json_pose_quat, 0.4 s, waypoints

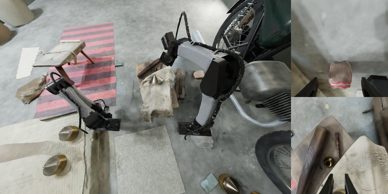R 471 -106 394, 46 7 -88, -34 -91 -25, 20. L 58 414 42, -24 -2 -97, 13 -99 -1, 71. Camera -39 5 884, 40 4 -92, 5 -100 -3
{"right": {"position": [0.471, -0.106, 0.394], "rotation": [0.084, -0.950, 0.199, -0.225], "gripper": 0.020}, "left": {"position": [0.058, 0.414, 0.042], "rotation": [0.003, 0.990, 0.066, -0.122], "gripper": 0.071}}

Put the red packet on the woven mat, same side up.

{"right": {"rotation": [0.086, -0.951, 0.198, -0.223], "gripper": 0.021}, "left": {"position": [0.058, 0.418, 0.028], "rotation": [-0.004, 0.991, 0.061, -0.121], "gripper": 0.072}}
